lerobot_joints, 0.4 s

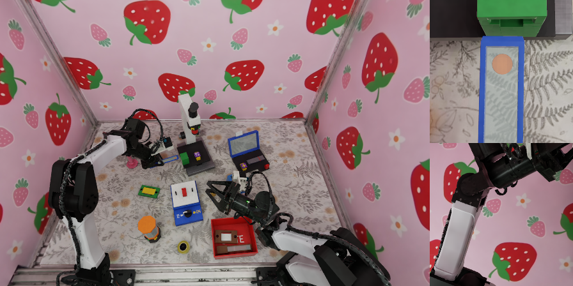R joints 36 67 12 60 -26 100, 227 -55 213, 47 88 8, -7 13 -99, 45. L joints -10 115 89 -47 24 56, 426 160 90, 21 -45 -87, -94 -34 -5, 25. Camera -141 -67 884, 64 -1 -77, -2 -100 -1
{"right_j1.pos": 35.6, "right_j2.pos": 67.3, "right_j3.pos": 12.4, "right_j4.pos": 60.0, "right_j5.pos": -26.5, "right_j6.pos": 99.7, "right_grip.pos": 48, "left_j1.pos": -10.3, "left_j2.pos": 114.8, "left_j3.pos": 89.1, "left_j4.pos": -46.5, "left_j5.pos": 23.6, "left_j6.pos": 56.4, "left_grip.pos": 26}

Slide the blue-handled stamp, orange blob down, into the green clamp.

{"right_j1.pos": 35.6, "right_j2.pos": 67.3, "right_j3.pos": 12.4, "right_j4.pos": 60.0, "right_j5.pos": -26.5, "right_j6.pos": 99.7, "right_grip.pos": 49, "left_j1.pos": -11.4, "left_j2.pos": 116.0, "left_j3.pos": 90.2, "left_j4.pos": -48.1, "left_j5.pos": 23.0, "left_j6.pos": 54.5, "left_grip.pos": 0}
